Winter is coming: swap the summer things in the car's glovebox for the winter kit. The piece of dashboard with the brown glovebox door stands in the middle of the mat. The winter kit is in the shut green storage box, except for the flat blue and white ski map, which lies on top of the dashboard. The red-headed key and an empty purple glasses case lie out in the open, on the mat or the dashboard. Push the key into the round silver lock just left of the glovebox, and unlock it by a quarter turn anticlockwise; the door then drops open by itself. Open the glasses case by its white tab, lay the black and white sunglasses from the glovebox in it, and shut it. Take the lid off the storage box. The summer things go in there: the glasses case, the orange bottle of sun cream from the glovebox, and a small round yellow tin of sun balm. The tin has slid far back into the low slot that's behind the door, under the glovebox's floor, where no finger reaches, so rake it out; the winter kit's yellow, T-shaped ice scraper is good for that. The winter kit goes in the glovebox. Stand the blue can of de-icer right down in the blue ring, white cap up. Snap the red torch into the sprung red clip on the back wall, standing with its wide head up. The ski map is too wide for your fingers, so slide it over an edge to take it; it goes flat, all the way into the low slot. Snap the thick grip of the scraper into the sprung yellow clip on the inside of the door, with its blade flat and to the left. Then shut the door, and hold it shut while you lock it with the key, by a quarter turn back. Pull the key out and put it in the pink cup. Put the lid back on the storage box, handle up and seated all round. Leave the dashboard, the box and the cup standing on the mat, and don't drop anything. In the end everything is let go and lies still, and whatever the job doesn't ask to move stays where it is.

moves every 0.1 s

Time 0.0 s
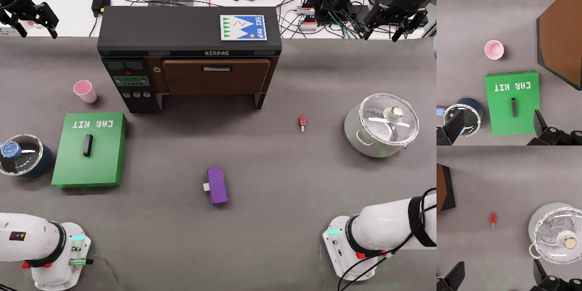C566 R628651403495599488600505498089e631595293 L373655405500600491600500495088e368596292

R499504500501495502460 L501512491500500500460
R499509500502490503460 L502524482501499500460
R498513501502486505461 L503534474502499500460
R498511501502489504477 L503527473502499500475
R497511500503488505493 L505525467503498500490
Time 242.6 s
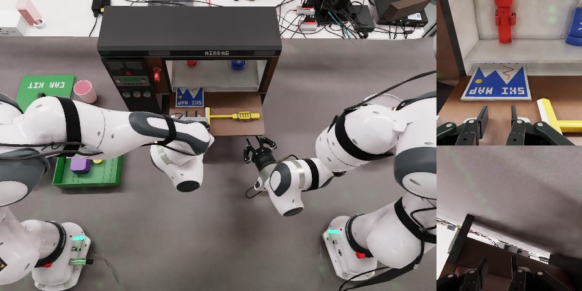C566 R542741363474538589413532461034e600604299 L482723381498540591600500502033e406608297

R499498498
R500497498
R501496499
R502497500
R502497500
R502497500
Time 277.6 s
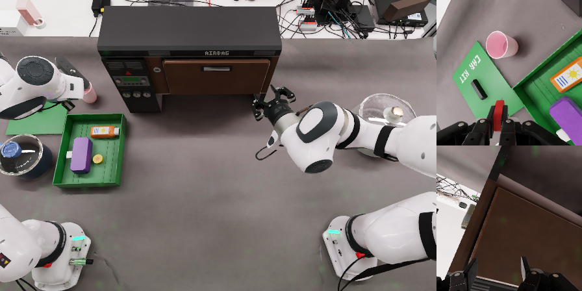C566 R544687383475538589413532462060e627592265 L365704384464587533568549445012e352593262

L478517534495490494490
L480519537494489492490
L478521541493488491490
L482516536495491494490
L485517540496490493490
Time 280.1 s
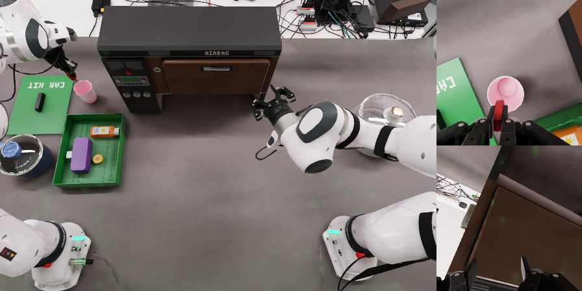C566 R544687383475538589413532462060e627592265 L361719422501600508594502465012e377605309

L503507503499497498490
L502507503499498498490
L501505503
L501503502
hold
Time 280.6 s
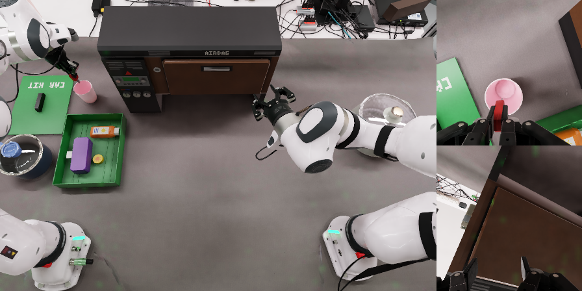C566 R544687383475538589413532462060e627592265 L361722423502600506594500466012e377606311

hold
L501498499
L500498499
L500498498
L500499498
L500499498
L500499498
L500499498
L500499498
L500499498
L500499498
L500499498
L500499498
L500499498
L500499498
L501511499
L502524501
L501536500
L499546502
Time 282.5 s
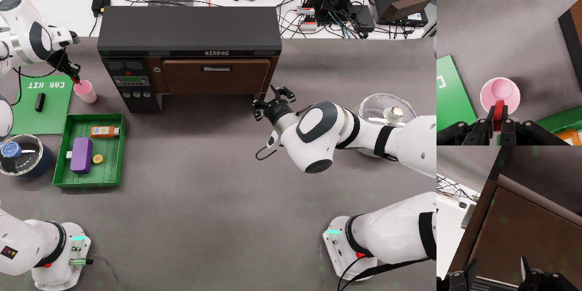C566 R544687383475538589413532462060e627592265 L362726422504600506595498468012e378607312

L497550505
L496547507
L495540508
L496533509
L497527509
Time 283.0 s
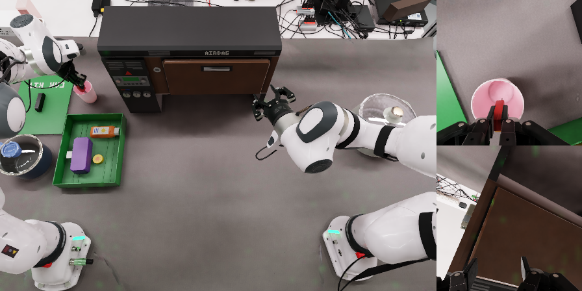C566 R544687383475538589413532462060e627592265 L362738421504600505595498468012e379611317

L498522509
L498519508
L498518508
L499518509
L499519509
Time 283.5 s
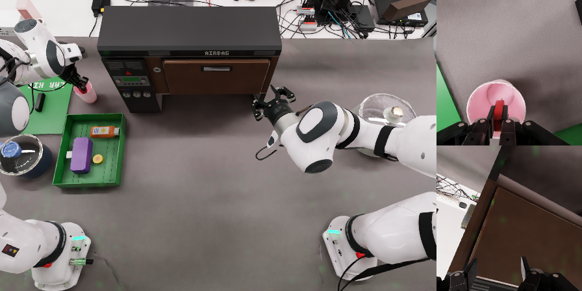C566 R544687383475538589413532462060e627592265 L362743421504600505595498468012e380613319

L499520509
L498517509
L498514508
L498511509
L498509509
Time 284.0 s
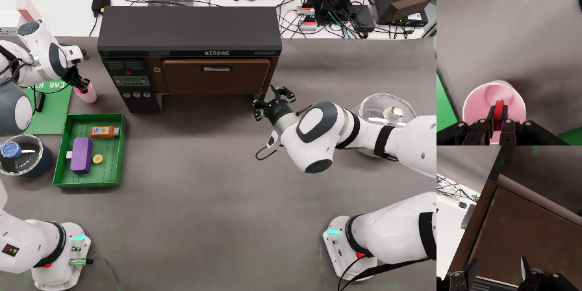C566 R544687383475538589413532462060e627592265 L362745421503600505595498468012e380614320

L498509509
L498509509
L498508508
L498507506
L499504505
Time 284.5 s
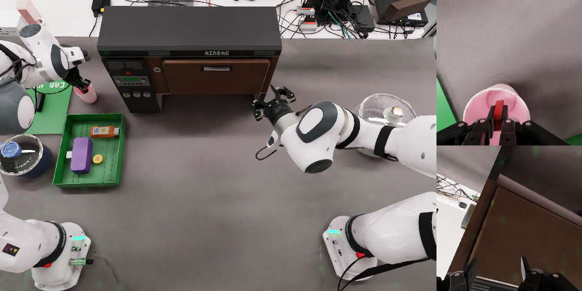C566 R544687383475538589413532462060e627592265 L361747422503600506594499467012e380615321

L500501503
L500499502
L501497500
L500498499
L500498498
